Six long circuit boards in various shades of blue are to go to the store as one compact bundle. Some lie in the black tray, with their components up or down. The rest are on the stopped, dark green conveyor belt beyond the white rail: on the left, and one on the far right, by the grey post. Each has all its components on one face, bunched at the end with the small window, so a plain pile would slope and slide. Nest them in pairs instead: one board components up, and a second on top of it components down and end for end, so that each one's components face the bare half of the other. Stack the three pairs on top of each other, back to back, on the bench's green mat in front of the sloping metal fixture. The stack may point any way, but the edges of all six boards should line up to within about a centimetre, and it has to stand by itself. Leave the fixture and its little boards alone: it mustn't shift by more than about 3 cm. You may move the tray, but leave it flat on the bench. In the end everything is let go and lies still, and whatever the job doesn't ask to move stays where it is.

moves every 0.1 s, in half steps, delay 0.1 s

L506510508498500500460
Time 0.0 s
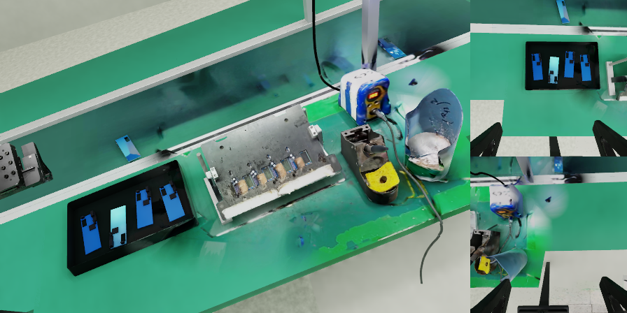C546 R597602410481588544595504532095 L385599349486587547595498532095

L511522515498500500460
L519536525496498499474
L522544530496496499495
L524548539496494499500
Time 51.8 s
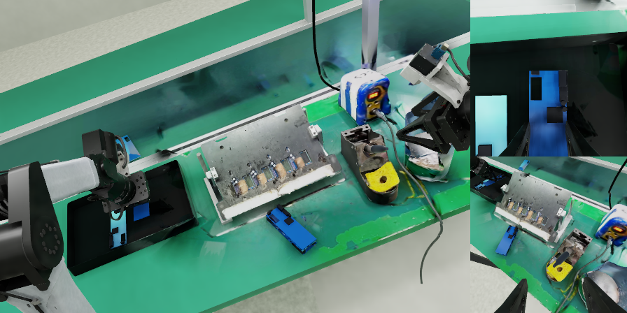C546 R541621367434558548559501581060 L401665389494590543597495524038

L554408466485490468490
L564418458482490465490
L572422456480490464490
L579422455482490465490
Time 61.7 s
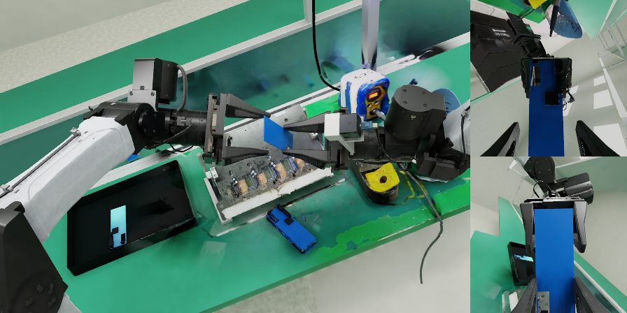C546 R490613364402485508515450585039 L485605364595532498519450585060

R529528501468526478490 L415508494517510525500
R527546507463530473490 L408530488517512531500
R526556512460532470490 L407544486516512535500
R523558516462532470490 L408552482517514539500
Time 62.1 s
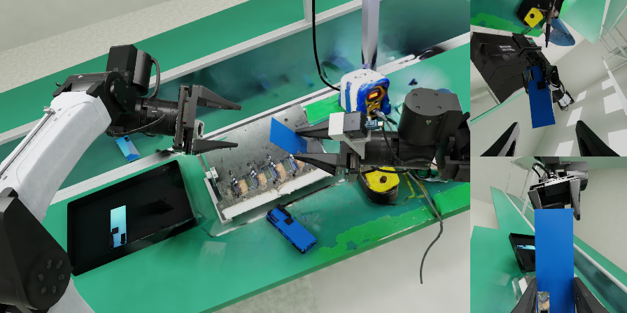C546 R494616362402495519519459589039 L474605367591541501525443579060

R521558515464532471490 L410552482517514539500
R518550513467530474490 L411554486519514540500
R514540510469528476490 L410554488519514540500
R508524510471526483490 L412556491517514539500
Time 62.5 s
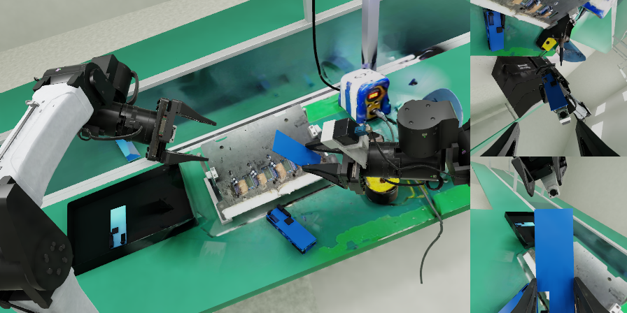C546 R498628363407515532526470592039 L460611368583556503538441571060

R506512510473524485490 L413556495517512539500
R504512507472524487490 L412556497517512539500
R505512505472524487490 L412556497515512541500
R505512503472524487490 L411560495511512540500
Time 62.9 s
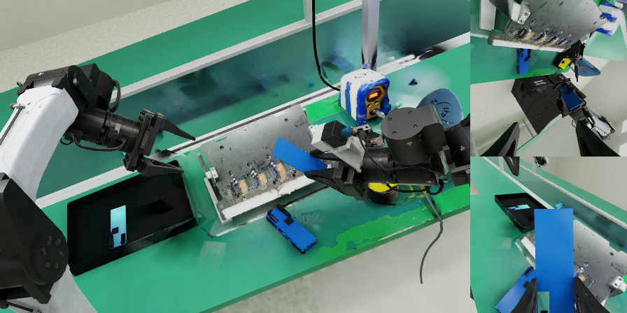C546 R499634364414532540535479591039 L446619370570571508553441561060

R505516503473524485490 L411562493509514539500
R503520503473524483490 L409564494507514539500
R503526503474522481490 L408564496507514539500
R504534501474522479490 L408562498505514538500
